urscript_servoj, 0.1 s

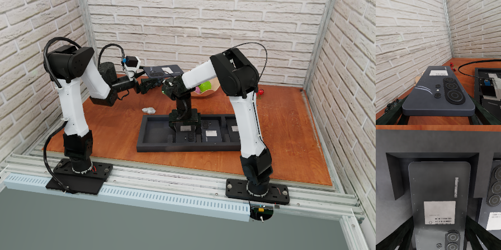R joints 50 112 76 -46 10 39, 269 -21 32, 21 -1 -98, 18 -98 4, 78. L joints -5 99 32 73 47 8, 389 147 210, 62 -78 9, -75 -62 -23, 78. Camera -601 -174 701, 80 13 -59, 16 -99 0
servoj([0.8807, 1.9562, 1.3324, -0.8008, 0.1721, 0.6858]) # right
rq_move(38) # right
servoj([-0.0910, 1.7209, 0.5634, 1.2793, 0.8138, 0.1400]) # left
rq_move(38) # left

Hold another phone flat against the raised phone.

servoj([0.8570, 1.9062, 1.4776, -0.9892, 0.1428, 0.5311]) # right
rq_move(152) # right
rq_move(152) # left
